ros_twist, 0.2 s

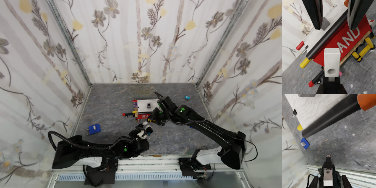R 224 -13 214, 22 58 -78, -39 -69 -62, 30. L 195 54 161, 93 -23 -29, -36 -70 -62, 19. Camera -127 63 893, 64 -2 -77, -1 -100 1

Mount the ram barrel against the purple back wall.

right_twist: {linear: {x: 0.000, y: 0.000, z: 0.000}, angular: {x: 0.00, y: 0.00, z: 0.00}}
right_gripper: {position: 0.030}
left_twist: {linear: {x: 0.000, y: 0.000, z: 0.000}, angular: {x: 0.00, y: 0.00, z: 0.00}}
left_gripper: {position: 0.008}
